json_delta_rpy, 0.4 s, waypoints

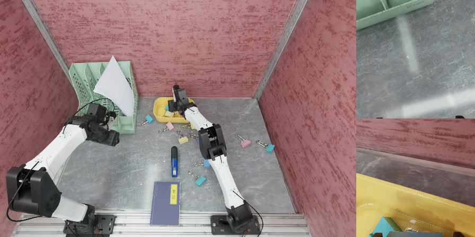R 648 -38 53, 72 31 -62, 30 -95 -12, 60. L 328 251 146, 31 -8 -95, -23 -97 1, 60. Camera -117 -64 886, 61 0 -79, 0 -100 0

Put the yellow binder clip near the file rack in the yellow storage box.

{"right": {"position": {"x": -34.4, "y": -10.0, "z": 67.9}, "rotation": {"roll": -2.3, "pitch": 2.6, "yaw": 0.6}}, "left": {"position": {"x": 0.1, "y": 0.0, "z": 0.1}}}
